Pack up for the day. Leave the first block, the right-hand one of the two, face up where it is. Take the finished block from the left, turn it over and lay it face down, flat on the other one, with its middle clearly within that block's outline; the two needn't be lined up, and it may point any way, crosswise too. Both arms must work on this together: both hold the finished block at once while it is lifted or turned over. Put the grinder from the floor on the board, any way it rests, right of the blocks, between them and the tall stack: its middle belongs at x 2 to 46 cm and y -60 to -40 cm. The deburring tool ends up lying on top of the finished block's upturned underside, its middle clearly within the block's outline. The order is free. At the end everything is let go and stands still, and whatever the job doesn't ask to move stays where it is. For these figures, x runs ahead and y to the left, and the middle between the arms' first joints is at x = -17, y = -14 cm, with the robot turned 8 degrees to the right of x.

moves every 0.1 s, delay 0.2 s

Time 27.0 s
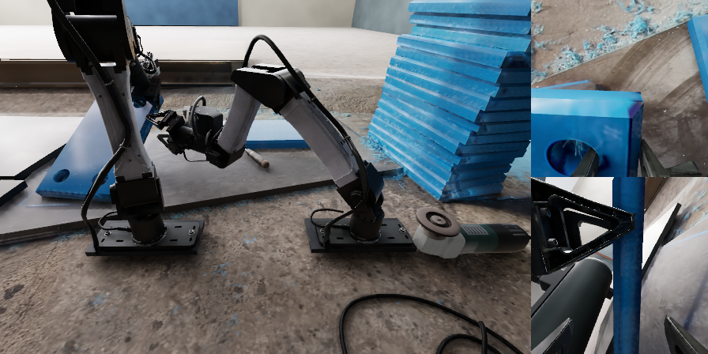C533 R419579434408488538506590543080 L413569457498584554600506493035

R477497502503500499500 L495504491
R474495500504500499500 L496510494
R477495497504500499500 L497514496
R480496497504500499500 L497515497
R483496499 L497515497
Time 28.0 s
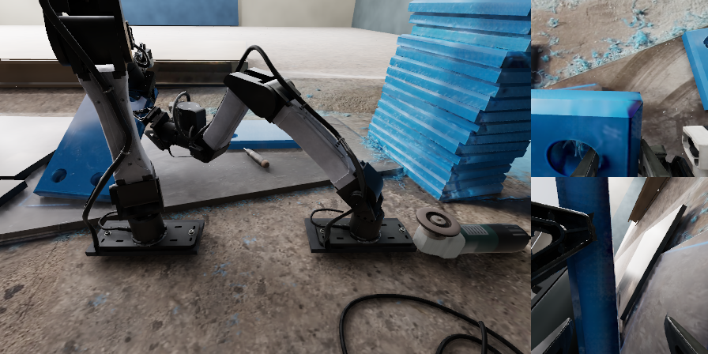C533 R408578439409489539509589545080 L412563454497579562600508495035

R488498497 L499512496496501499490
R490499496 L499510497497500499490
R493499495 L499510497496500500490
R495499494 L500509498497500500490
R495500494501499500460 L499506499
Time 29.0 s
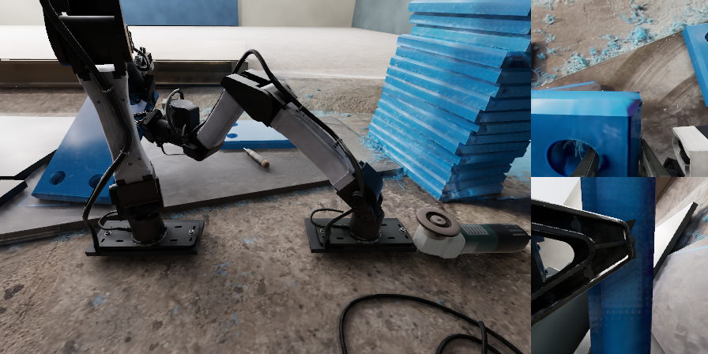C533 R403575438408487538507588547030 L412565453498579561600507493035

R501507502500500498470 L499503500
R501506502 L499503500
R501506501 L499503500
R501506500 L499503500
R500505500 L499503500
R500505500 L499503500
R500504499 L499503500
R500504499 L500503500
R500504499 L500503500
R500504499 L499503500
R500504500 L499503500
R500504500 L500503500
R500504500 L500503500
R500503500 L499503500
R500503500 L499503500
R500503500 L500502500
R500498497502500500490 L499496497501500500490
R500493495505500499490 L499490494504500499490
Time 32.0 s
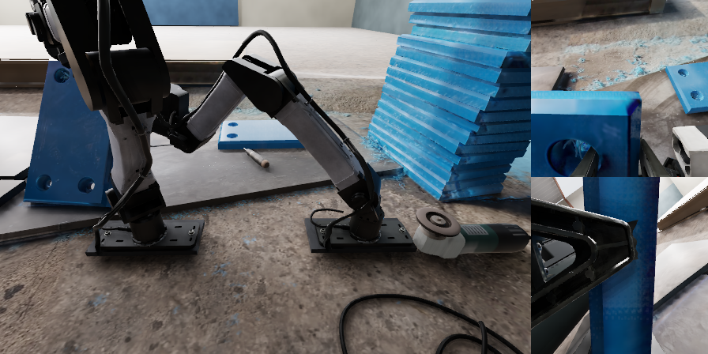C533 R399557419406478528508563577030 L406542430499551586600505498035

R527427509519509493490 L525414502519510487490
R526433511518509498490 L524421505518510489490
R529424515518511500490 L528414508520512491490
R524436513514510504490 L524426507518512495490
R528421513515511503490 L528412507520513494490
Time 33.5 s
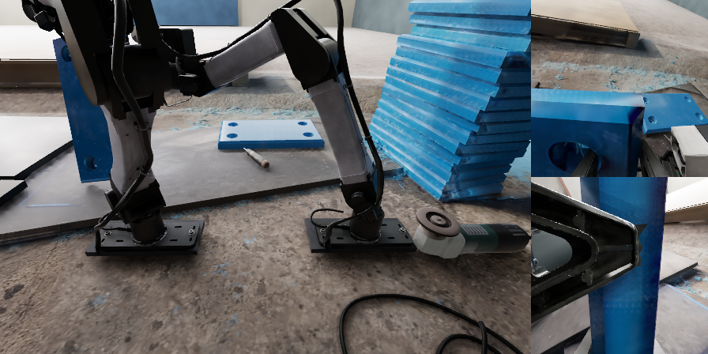C533 R410538423405503532531537588030 L414520430517539591597478491036

R527430508508510511490 L532424502521512501490
R527433506507510510490 L531427502520511501490
R524434504507509511490 L527430500519510501490
R530431507508511510490 L534425502520513500490
R527434504507510510490 L531428500519511501490
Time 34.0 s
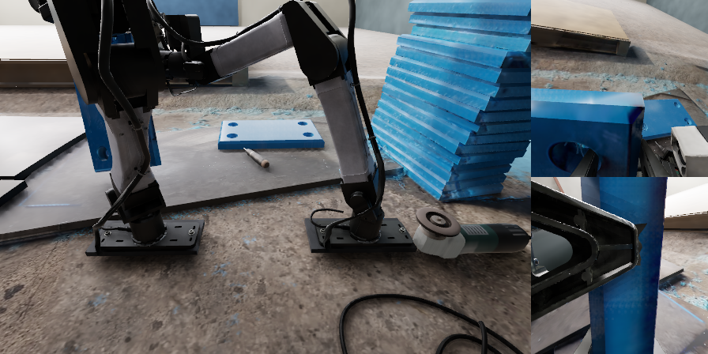C533 R414533427407503536535532588030 L418514432522534592596476486036

R525434503507509511490 L527430498519510501490
R520436498506508513490 L523431495518509503490
R525433501507509511490 L529428497519511501490
R525434501507509511490 L529428497519510502490
R523434500507509512490 L526430496518509502490
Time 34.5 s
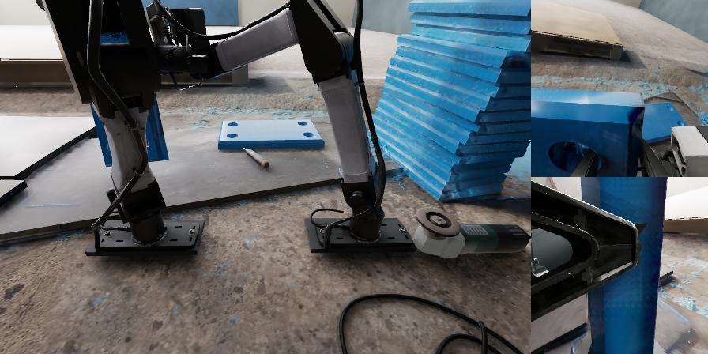C533 R417531430408505539539529588030 L420512435526531592595474482036

R519436496506508513490 L523432493518508503490
R529436503507510511490 L532431499519512501490
R528437503507510511490 L532432499519512501490
R526438501507510511490 L528434497518510500490
R532439504507511510490 L534434500519512499490
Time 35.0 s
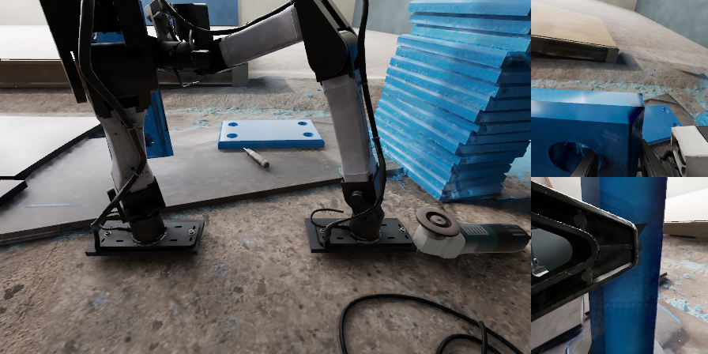C533 R420529433410505542542525587030 L423510437529528592594473478036

R538440508508513508490 L541435503519514498490
R536441506508512509490 L536437502518513498490
R539445508508513508490 L539441503517514496490
R542449509507514507490 L542444506517516495490
R546449513508515505490 L544445509517516494490
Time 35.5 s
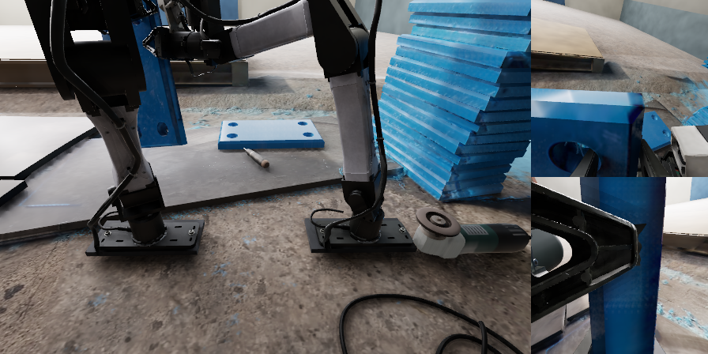C533 R427525439413504550550519585030 L430505441537520591591473469036

R549450514508516504490 L546447510516517492490
R548453512507515504490 L545450509515516492490
R545454510507514504490 L542452507515515492490
R546454510508514504490 L542452508515515491490
R546453509508513504490 L542450508515515491490
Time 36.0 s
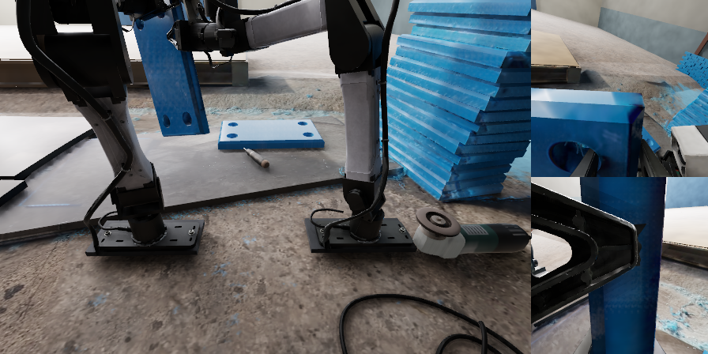C533 R442521450423507564564508576030 L444501451553510584582469452036

R545451507508513504490 L541449506514514491490
R545450506508512504490 L540448506514514491490
R545446506510512504490 L540444505515514491490
R545441505512512505490 L540439503516513491490
R546436504513513504490 L541434502517513491490
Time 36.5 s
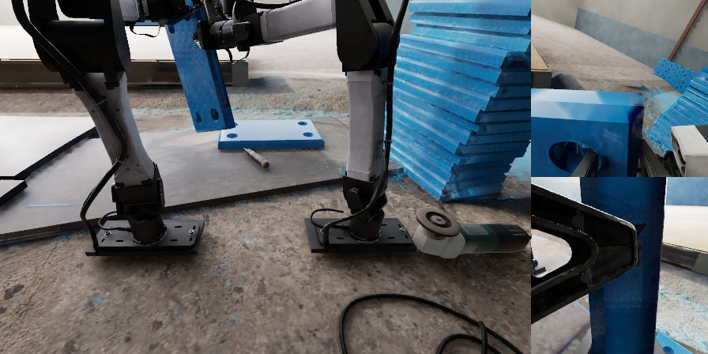C533 R456523461435513575576499565030 L456503461566502575570462440036

R535432495513509507490 L531430493517510493490
R525428487514506509490 L523426485518507495490
R517428482514504508490 L514427479517505495490
R514429481514503509490 L511428479517504496490
R513429481515503509490 L511428479517504496490
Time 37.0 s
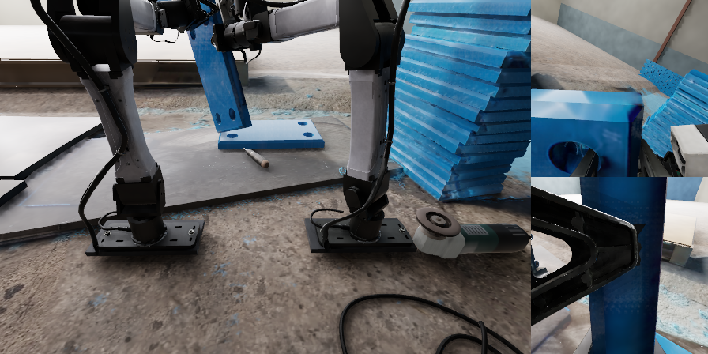C533 R466525468444518581581495558030 L465505469573498569562457434035

R513429481515503509490 L511428479517503496490
R512433481514502509490 L509431480516503497490
R521439491512504507490 L517435490515505494490
R528446499510506504490 L523441499513507492490
R538452507509509502490 L532448508511510490490
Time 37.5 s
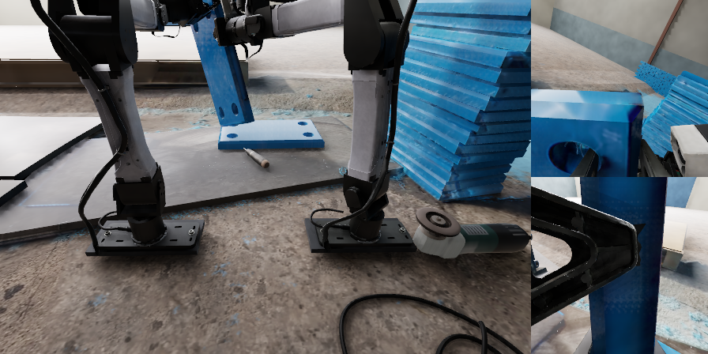C533 R468520467447514583583492555030 L467500467575493566558461429035

R544460511508511501490 L537456513508512489490
R543465510507510500490 L535461514506511489490
R542468509507511500490 L535464513505512490490
R542467508507512500490 L535464512505513490490
R540466506508511500490 L533463510505512490490
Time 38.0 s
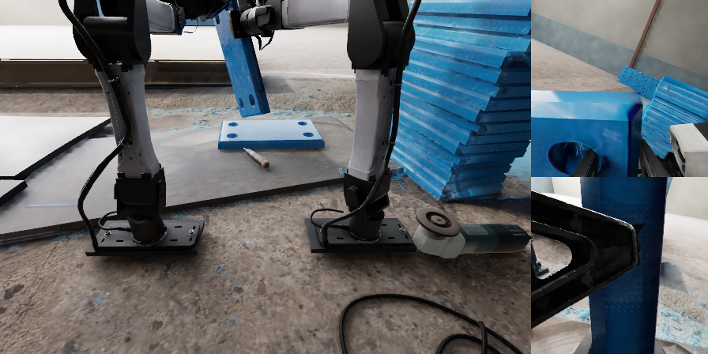C533 R482516475461514591590485541030 L480496474583484553544461419035

R540469504508511501490 L534467509504512491490
R541473503507512502490 L535470508504513492490
R537476501507511502490 L532472507503512492490
R536484500506511502490 L531481506502512493490
R536492500506511502490 L531489506501512493490
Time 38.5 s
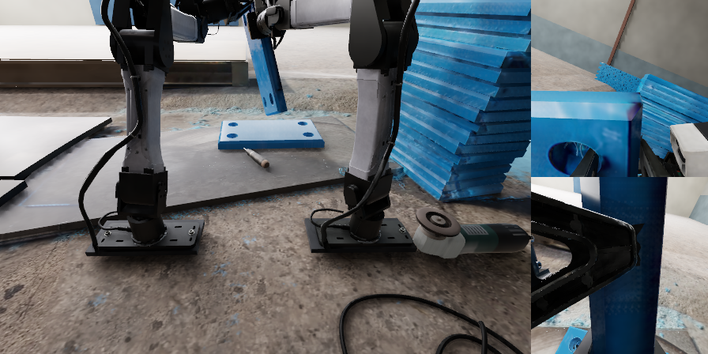C533 R498516482481515597596480522030 L495497482591479534524460412035

R533495499506510502490 L529491506500511494490
R526503496505507502490 L521500503499508494490
R516507493505504502490 L512504500499505494490
R510504491505502502490 L505502498499502495490
R506503490505499502490 L502500497498500495490
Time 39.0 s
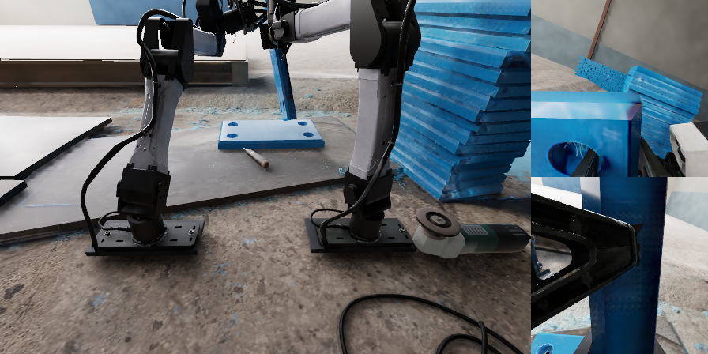C533 R510524485498514599598478505030 L506505486595476518508461408035

R504504490504498502490 L500501498497499495490
R504507491502498502490 L500505500496498496490
R504510493 L499508502494498496490
R503511495 L500509504493498497490
R503513496 L501511505492498498490
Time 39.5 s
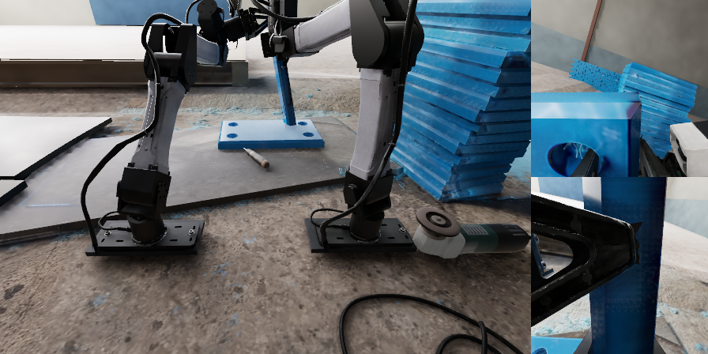C533 R511527484499509600598478503030 L507507484595473514504466406035

R503515497 L501513506492498498490
R503518497498499503490 L501516507491498498490
R503520498498499503490 L501519507491499499490
R503523498497500503490 L502521508490499499490
R503522499496500503490 L503520509490499499490
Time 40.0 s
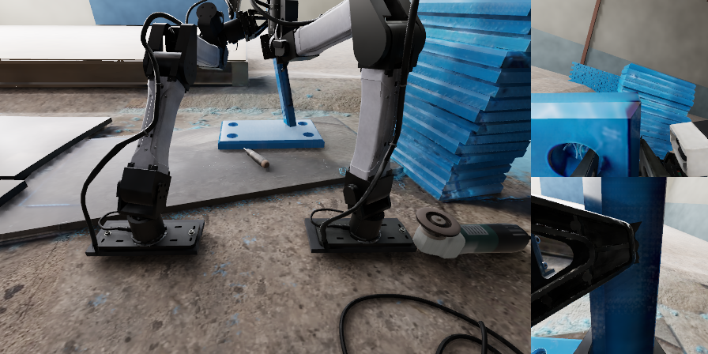C533 R510527483498506600597477503030 L507508482595471513504469405035

R504521499496500503490 L503519509489499499490
R504521500496500504490 L503519510489499500490
R504521500496500504490 L503519510489499500490
R504521500496500504490 L503519510489499500490
R504521500496500504490 L503519510489499500490
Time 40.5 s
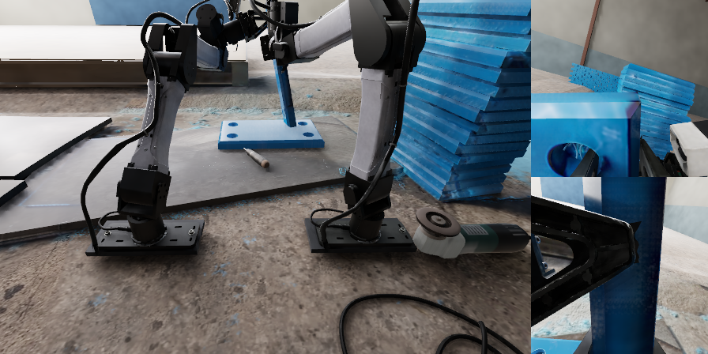C533 R510528483498505600597477503030 L506508482595470513504470405035

R503520500495500503490 L503519510489499500490
R502520501495500503490 L502518511488499499490
R503519501495500503490 L502518511488498499490
R502519501495500502490 L502519512488498499490
R502519502495500502490 L502518512488498499490
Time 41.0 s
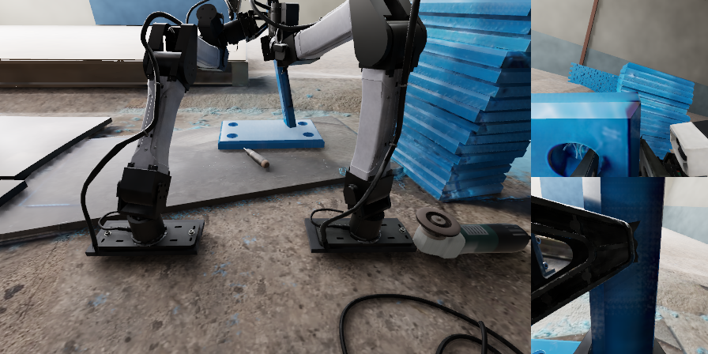C533 R511528482498504600597478503030 L507508481595471512503470405035

R502519502495500502490 L502518513488498499490
R502518502495500502490 L502518512488498499490
R502518502495499502490 L502518512488498499522
R502518502495499502490 L502518513488498499522
R501517502496499502490 L502519513487499499518
R500517502496499502490 L503519508487502501500
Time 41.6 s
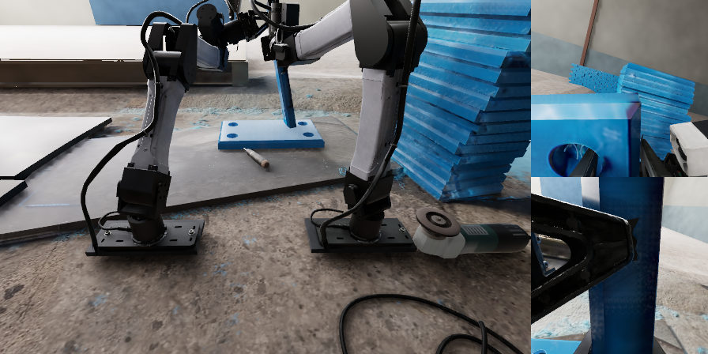C533 R511528482498504600598478503030 L507508482594470514505471404046

R500518502495499501490 L503518504489504502500
R500518502495499501490 L503518503489504502500
R500518502495499501490 L490520500490504502500
R500517503496499502490 L477522498492503503500
R500517503496500502490 L465524494495500505500
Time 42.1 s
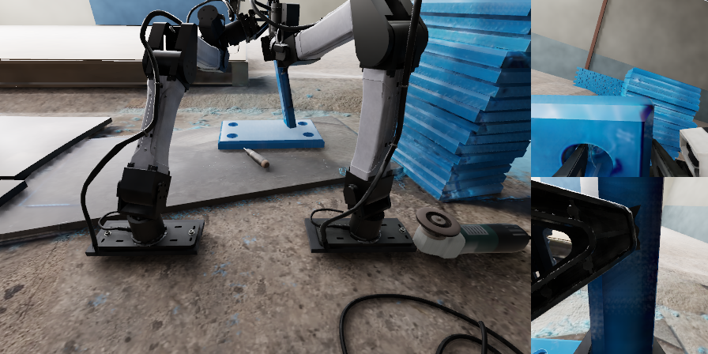C533 R511528482498504600598478503030 L506508483593468518507467406055

R503516504496500502490 L456524492496498508500
R506515506496502504490 L457523491497498510500
R508514506496502505490 L462520482499495514500
R509515507496502505490 L471516469502494518500
R508514507496502505490 L484506466508498516500
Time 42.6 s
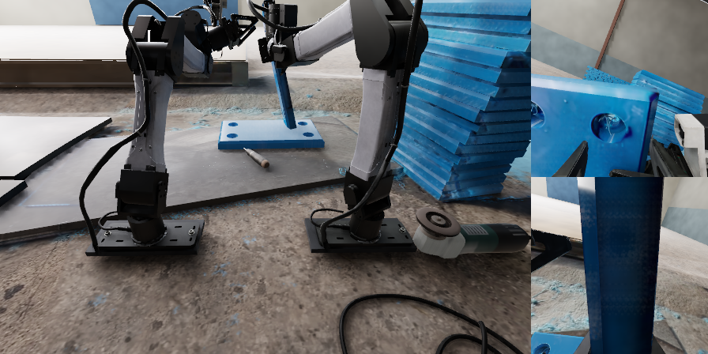C533 R508529481495505600597475506030 L491514483591471529515457411055

R508514506496502505490 L484498463514497518500
R508514507496502505490 L482508466509494520500
R502516507496501502490 L477512464508492522500
R496517506496500499490 L474503462513491522500
R486519506496497494490 L474498462514491522500
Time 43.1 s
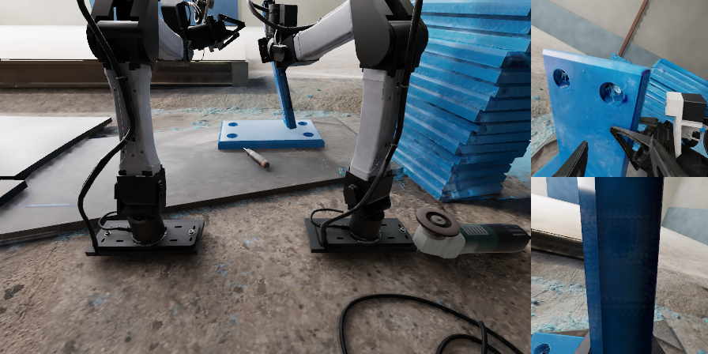C533 R508529481495505600597475506030 L481516473589491545536453419055

R477521506496495490490 L474500465511491522500
R467524505497494484490 L474502467509491521500
R461525505498492481490 L473503469507491521500
R461528504499492480490 L473503470505491520500
R464527504499493482490 L473502471504491519500
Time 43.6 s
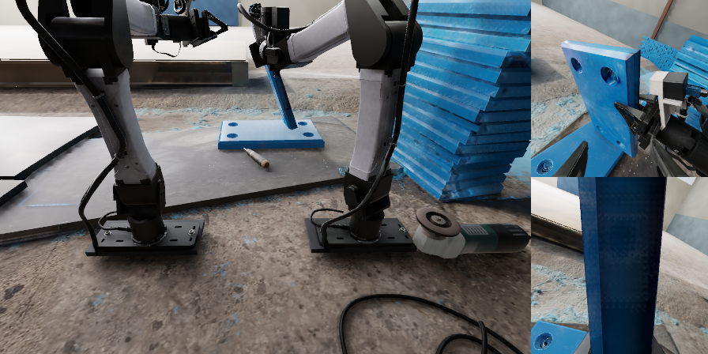C533 R499532479489507599591461513030 L469516459576513563563466430055

R482518508499497491490 L483499482505496513500
R488516509499499494490 L484498483503497513500
R491513509499500496490 L481502480498495512500
R500505512500503502490 L486496485500498509500
R498506511500502501490 L485483483504497510500
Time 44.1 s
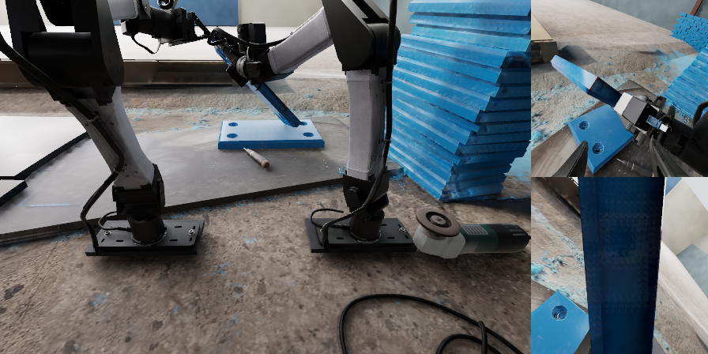C533 R481544474474516595567431529030 L458520447558532575581478446055

R496507509500501500490 L482483478501496511500
R502499511501504505490 L487485484501498508500
R499500508501502504490 L485482485502497509500
R497501505502501503490 L482487481498496509500
R502493508502503508490 L487488486499498506500
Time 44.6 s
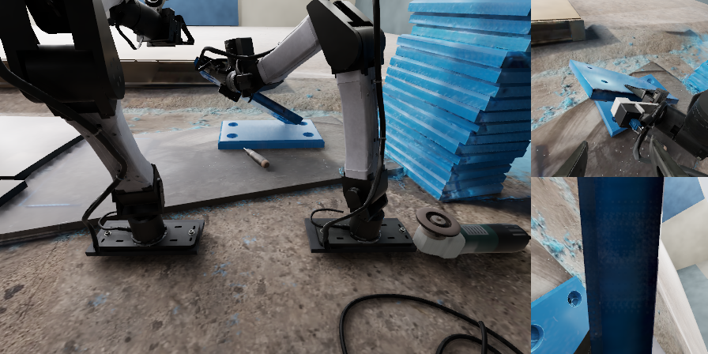C533 R472556471469525592543418537030 L448521438541545579591488460055

R500497505502502506490 L486484487500498507500
R497497503502501505490 L484487483497497506500
R501488507502503510490 L489488489499499504500
R501487507503503511490 L491485492501500504500
R501484506503503512490 L492488490499500503500
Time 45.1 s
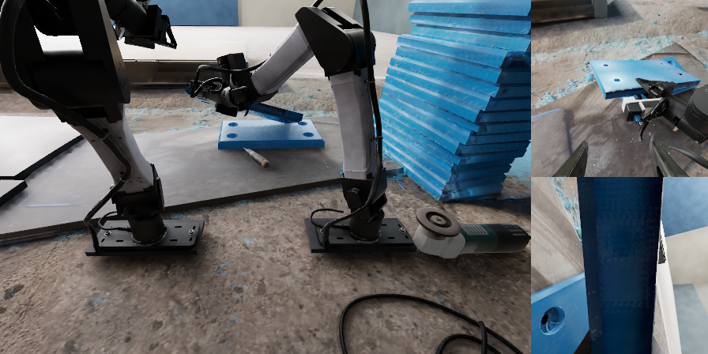C533 R467569466465534587518411542030 L439522429523559577597495474055

R500484506504503513490 L495489495
R497485506504504513490 L501487502503504499500
R497485506506504514490 L507488506504506497500
R496484505507504515490 L509489507504506496500
R496484505507505516490 L509489507504507496500
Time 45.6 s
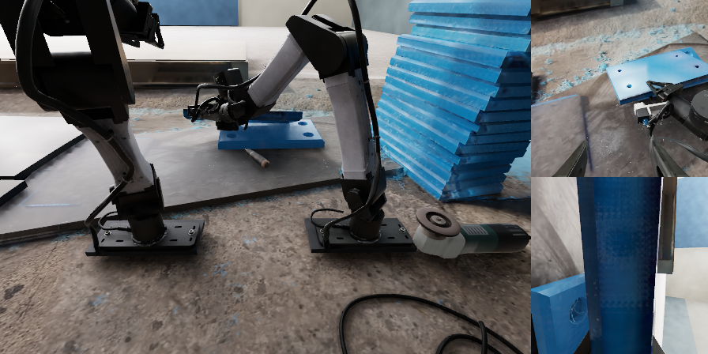C533 R466580461464540585497409542030 L434521424513564576598501481055

R495487504507504514490 L510488507504507496500
R494494501505503511514 L510490507503507495500
R494500499503502509500 L510495506502506495500
R495506499502501506500 L509498504501505496500
R492497501506500505489 L507498502501504497500
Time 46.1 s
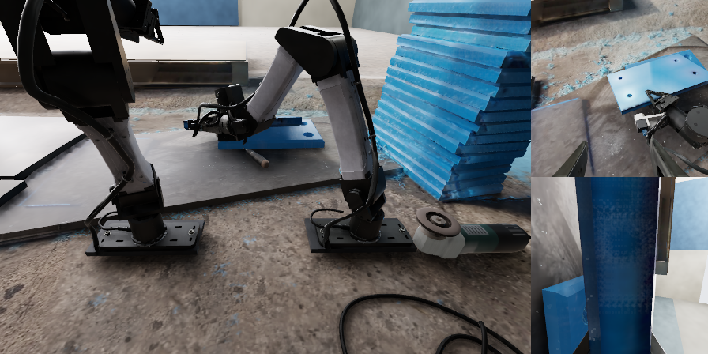C533 R466587458465536587494407536037 L434519425515562577598502480055

R488480506510499506490 L505498501501503498500
R488484505509499504490 L503499501
R489489504507498503492
R489492503505498503500
R490495503504498503500
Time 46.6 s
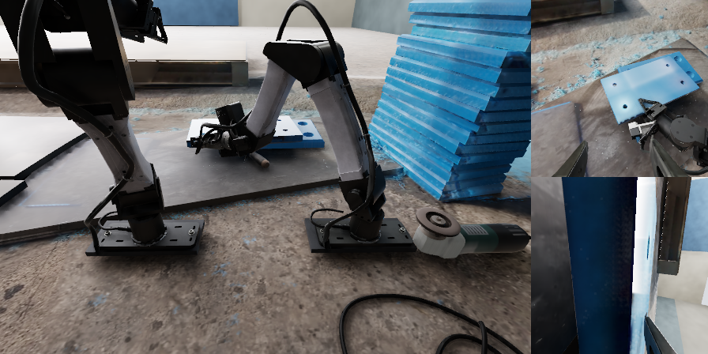C533 R467597455466537587492407536042 L436519425520561577597498476055

R490497502504498503508
R490499502503498503500
R490500502502497502514
R490502501501497502505
R490503501501497502500
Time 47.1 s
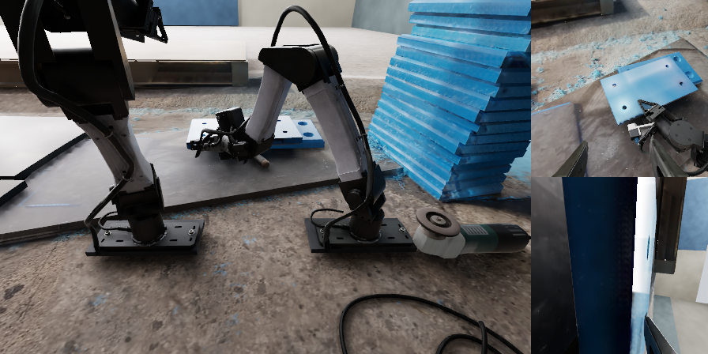C533 R467598455467534588492406533045 L436519425520561577597498475055

R491505501501497502495
R491504501501497502500
R491502501501497502500
R491502500
R492502500
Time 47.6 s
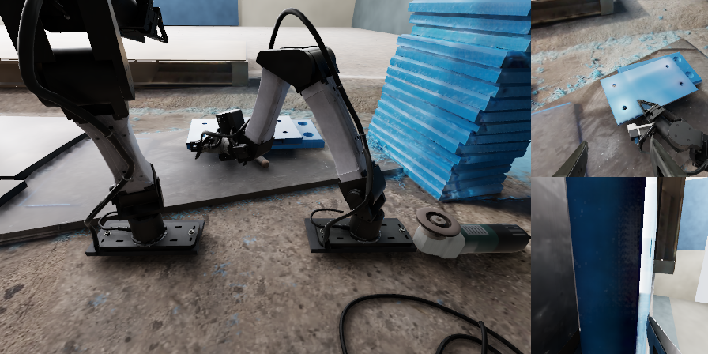C533 R467599456466533588493406532047 L436519425520561577597498475055

R492502500
R493502500
R493502500
R494502500
R494502500
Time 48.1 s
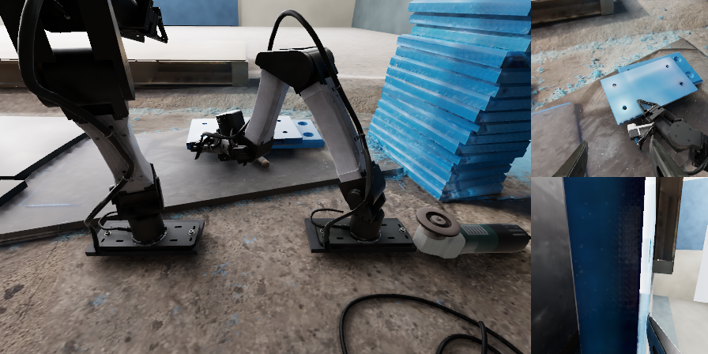C533 R466599456466531589494405531047 L436519425520561577597499476055

R496501499
R496501499
R497501499
R497501499
R498501499
R499501499
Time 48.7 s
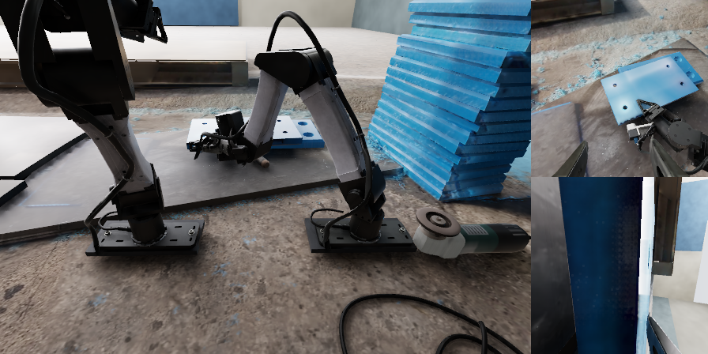C533 R465599456465531588494405531047 L436519425520561577597499476055

hold
R501501487498500499506
R502501475497500499506
R507497463495500499500
R513493453493501500500
R516492460494502501500
R526483479492506505500
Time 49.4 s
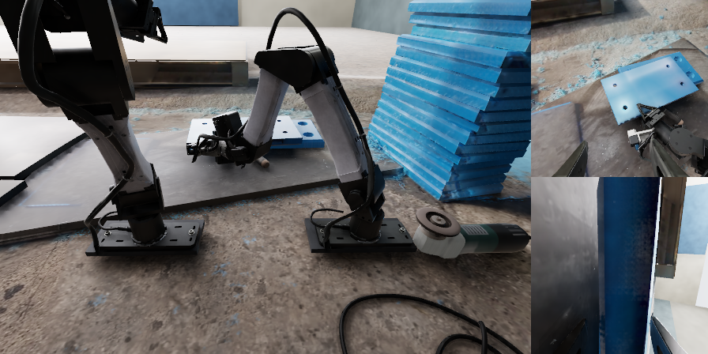C533 R464600449464535586490406534053 L436519425520561577597499476055

R537473496490510508500
R542464503488511511500
R544458509490513515500
R544453511491515518500
R543457509491515517500
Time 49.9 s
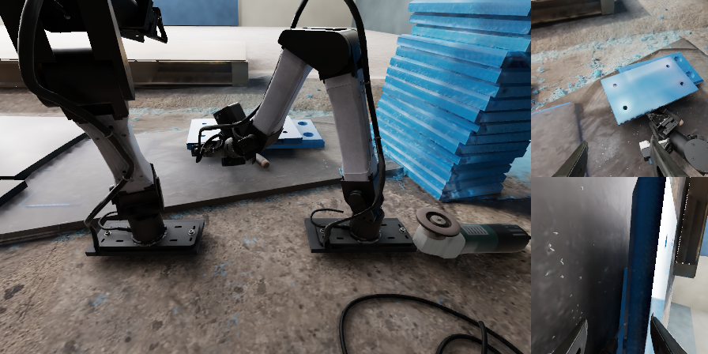C533 R472597439466550579489414550054 L436519425520561577597499476055

R545463506492515517500
R547466504493515517500
R550470502492516516500
R536476502496512513500
R536478501497513513500
